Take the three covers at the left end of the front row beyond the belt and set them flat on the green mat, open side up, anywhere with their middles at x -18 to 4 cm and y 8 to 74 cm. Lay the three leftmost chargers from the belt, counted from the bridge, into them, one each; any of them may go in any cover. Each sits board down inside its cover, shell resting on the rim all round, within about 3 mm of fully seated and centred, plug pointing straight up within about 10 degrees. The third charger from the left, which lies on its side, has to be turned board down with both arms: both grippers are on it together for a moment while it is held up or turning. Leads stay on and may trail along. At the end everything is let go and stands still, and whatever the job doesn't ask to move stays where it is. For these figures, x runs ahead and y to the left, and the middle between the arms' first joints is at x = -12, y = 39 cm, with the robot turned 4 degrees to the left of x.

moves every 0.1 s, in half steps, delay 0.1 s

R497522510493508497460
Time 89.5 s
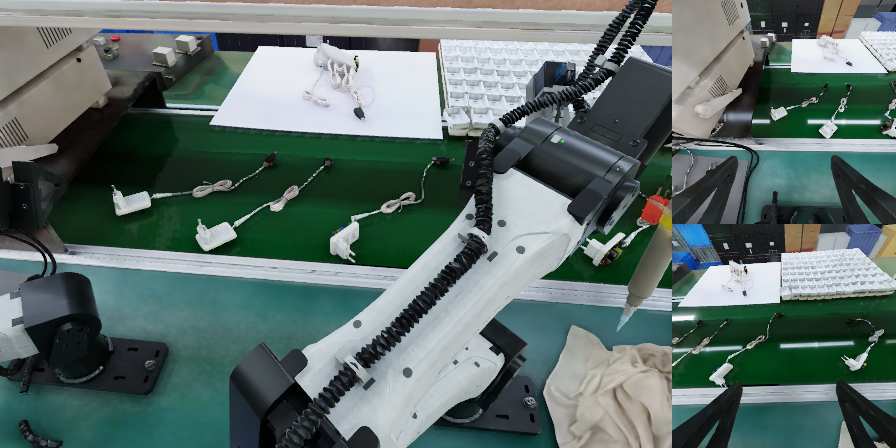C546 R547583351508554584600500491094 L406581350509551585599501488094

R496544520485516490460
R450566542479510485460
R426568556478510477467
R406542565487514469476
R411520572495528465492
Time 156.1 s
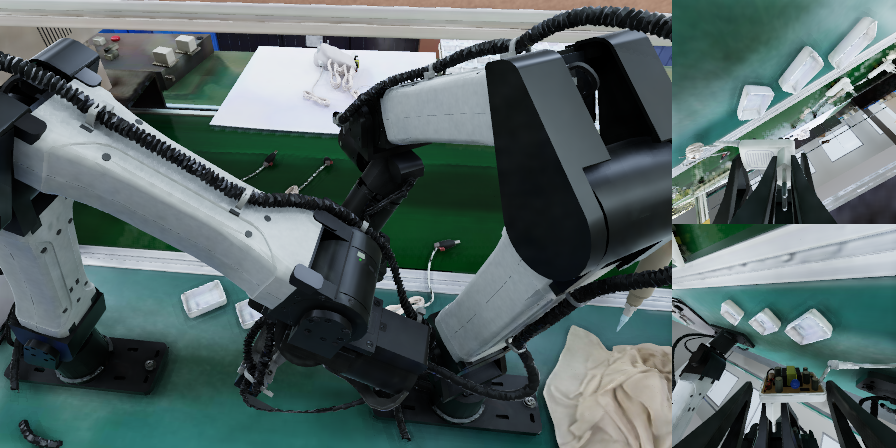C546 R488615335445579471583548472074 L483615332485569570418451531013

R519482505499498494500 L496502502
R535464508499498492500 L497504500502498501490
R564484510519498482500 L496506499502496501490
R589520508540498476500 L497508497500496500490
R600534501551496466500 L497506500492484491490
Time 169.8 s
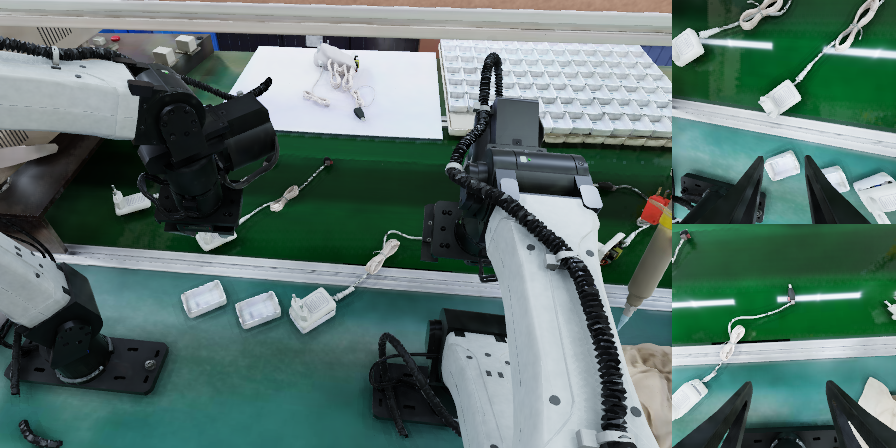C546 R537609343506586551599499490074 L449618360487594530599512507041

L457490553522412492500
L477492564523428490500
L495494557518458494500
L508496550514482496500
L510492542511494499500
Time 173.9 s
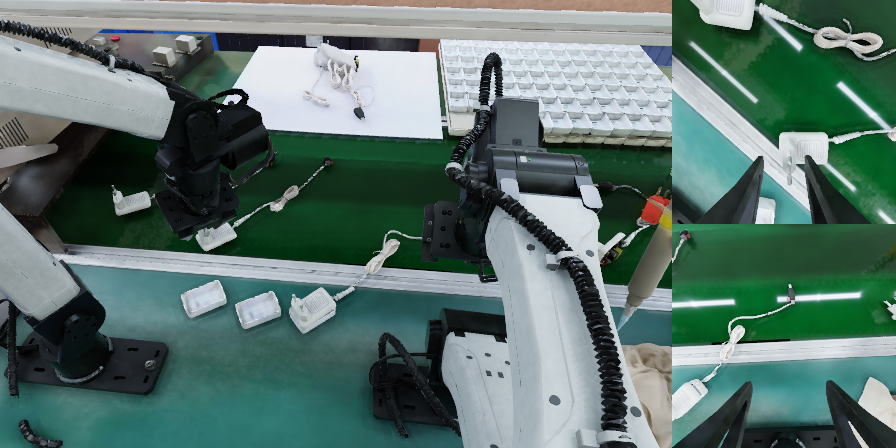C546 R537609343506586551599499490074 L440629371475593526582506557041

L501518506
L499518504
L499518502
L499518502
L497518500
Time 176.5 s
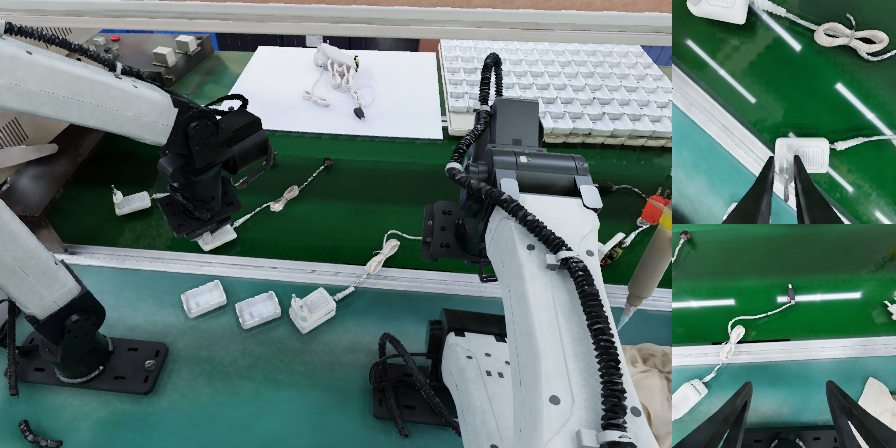C546 R537609343506586551599499490074 L440632371475593527582505558016

L501500498500500500488
L500500500500500500488
L500500500500500500488
L495464493499498502490
L487426487496496502490
L512412453496502499490
L541406425498508496490
L555428388495516496490
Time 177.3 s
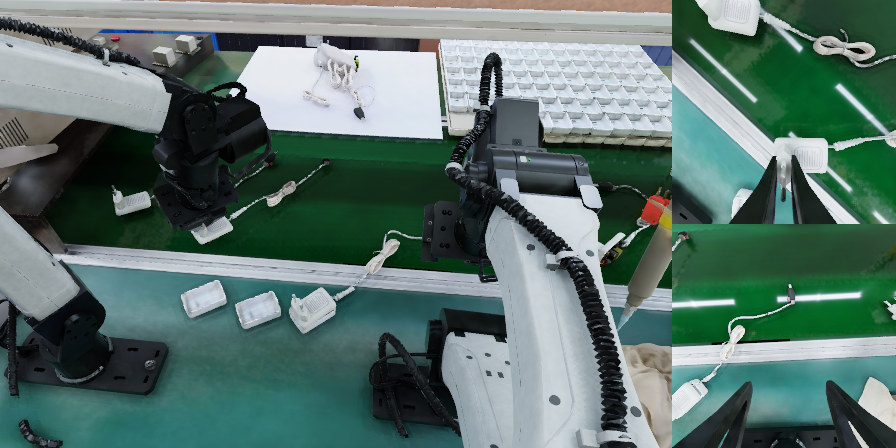C546 R537609343506586551599499490074 L441625370476593527582504558013

L556444370493518499490
L549452367494516498490
L549450370495514493490
L546462380495512493490
L540474391495510496490
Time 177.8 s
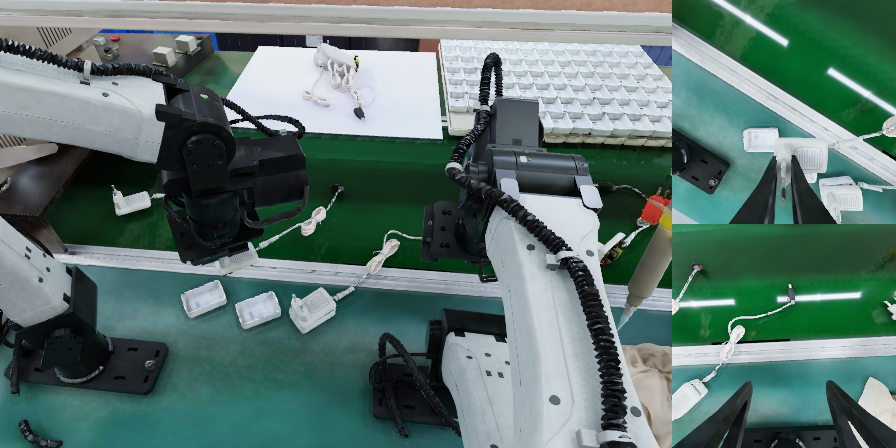C546 R537609343506586551599499490074 L456618347483593532592503540013

L525502428495502496490
L516526461494496495490
L504528485495492496490
L499524494497496497490
L502512494
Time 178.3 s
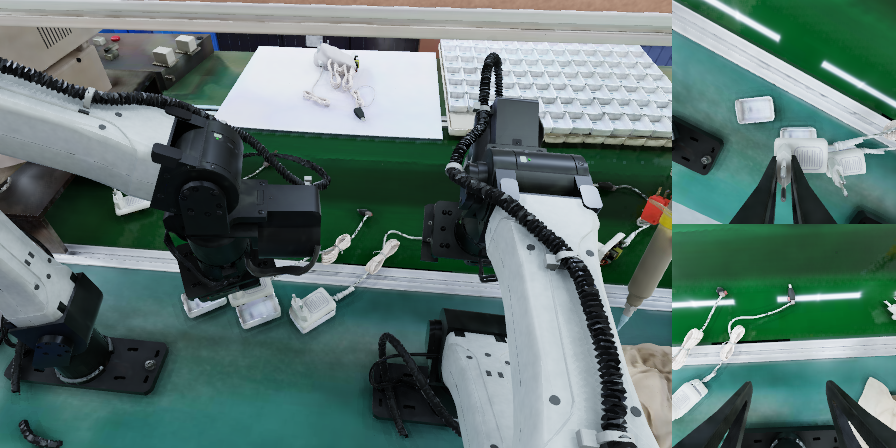C546 R537609343506586551599499490074 L461620337487593534593500536013

L502504494
L501502493
L498500493
L498500493
L496500492
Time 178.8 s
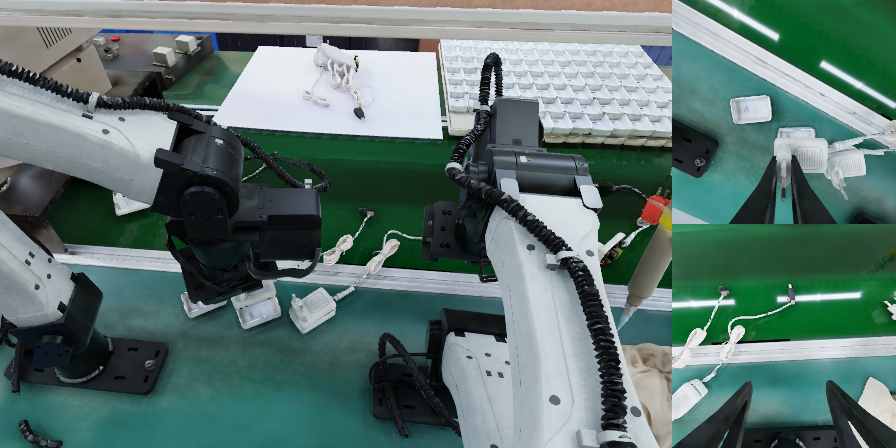C546 R537609343506586551599499490074 L462621337489593534593498536013

L498500493
L498500493
L498500493
L498500493
L498500493
L498500493
L498500493
L497500495
L498500496
L503506497502498501490
L508512499503494503490
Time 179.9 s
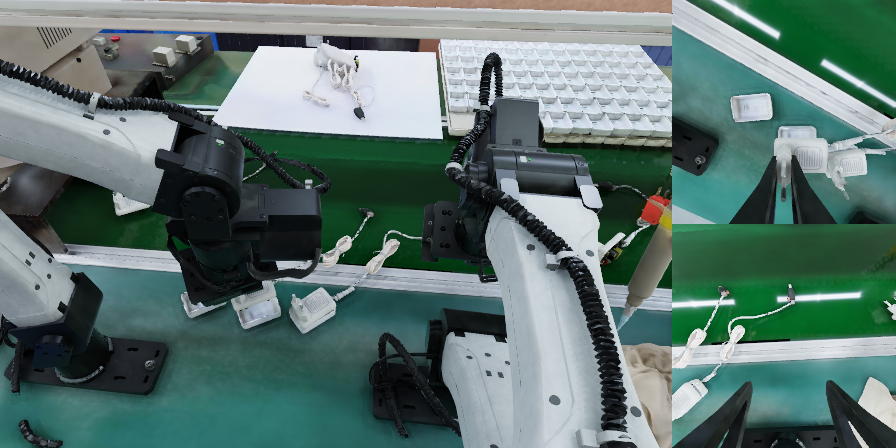C546 R537609343506586551599499490074 L462621337488594533593499537013

L508516499503494503490
L507516501
L507510503
L505510504
L502508504
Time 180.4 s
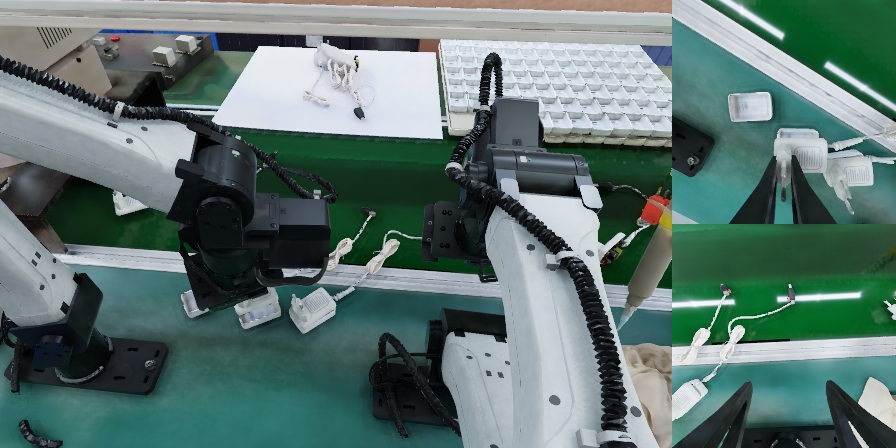C546 R537609343506586551599499490074 L462624337486594532592500540013

L502504504
hold
hold
hold
L500508503502506501490
L502514504499508502490
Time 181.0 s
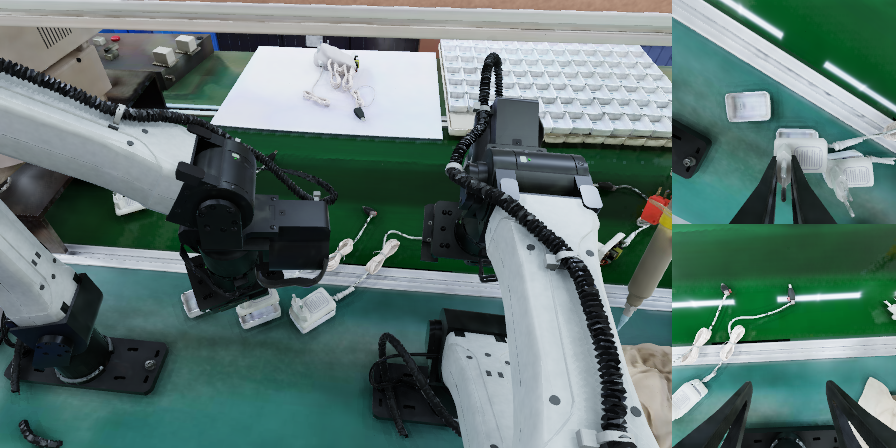C546 R537609343506586551599499490074 L463624337486594532592500540013

L502516504499508502490
L503514503499508502490
L503512503
L502510501500502500490
L502510501
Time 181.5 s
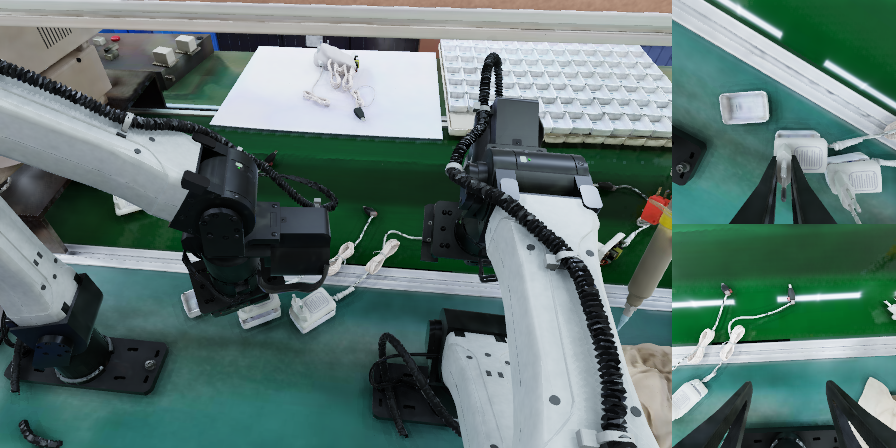C546 R537609343506586551599499490074 L463627337486594532592500538013

L502510501
L502512501
L500512503
L499512502
L500510503
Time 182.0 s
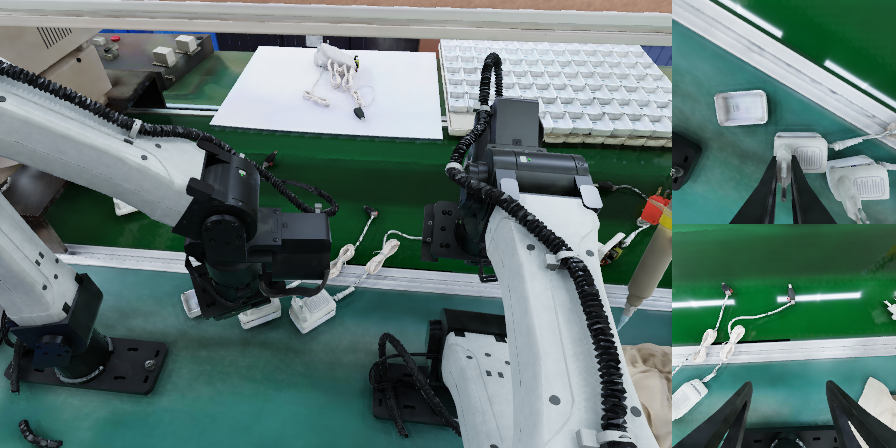C546 R537609343506586551599499490074 L463629337486594532592500538013

L500508503
L502504501
hold
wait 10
L499502502500500500524
L499502502500500500524
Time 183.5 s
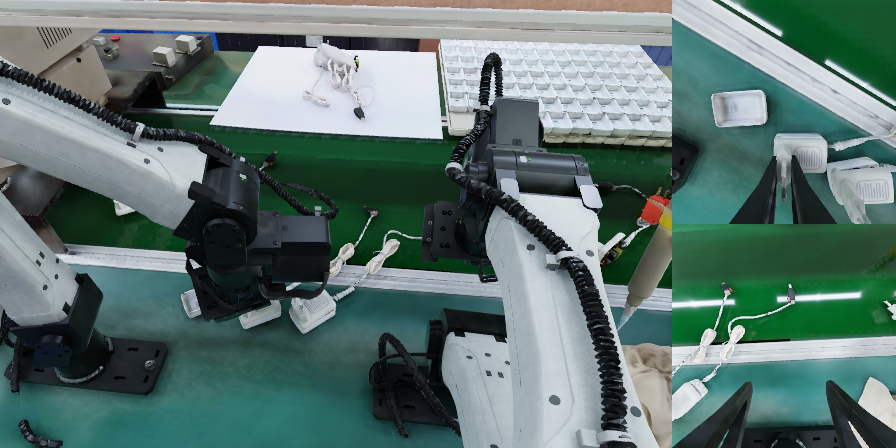C546 R537609343506586551599499490074 L463630337487594532592500538015

L500500500500500500519
hold
L497494500
L497494500
L490456500500500503500
L483420499501502506500
L477390522502508504500
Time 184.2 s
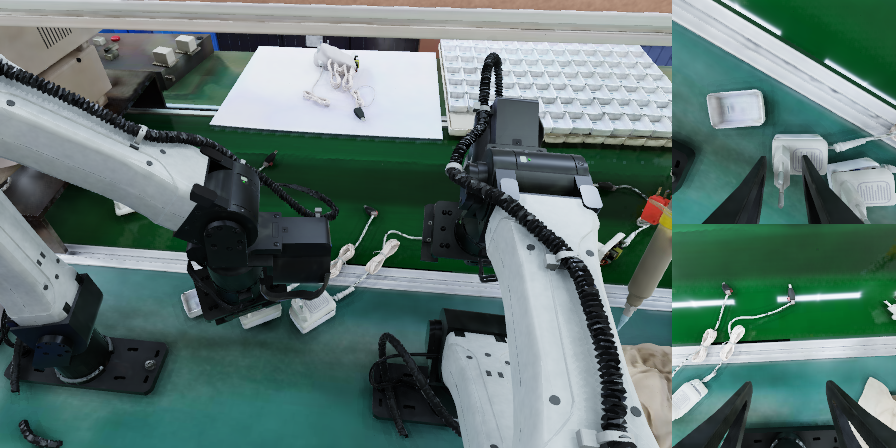C546 R537609343506586551599499490074 L463630337487594532593500537036

L469372544506512502500
L431410585509510502500
L402454611512508507500
L376484624513508513500
L378496625513512513500
